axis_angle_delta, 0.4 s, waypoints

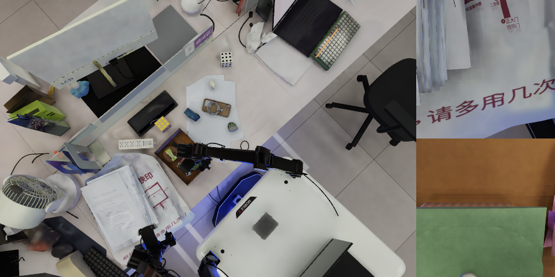R 387 -3 46, -1 14 -99, 100 -1 -1, 68. L 270 352 177, 31 -15 -94, -43 -90 0, 87. Camera 307 0 1279, 9 -10 -99, -73 -69 0

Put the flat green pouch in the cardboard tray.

right position: 0.0 0.0 0.1; rotation: 0.45 -0.83 -0.34 0.1; gripper: 8.0
left position: 0.0 0.0 0.0; gripper: 8.8
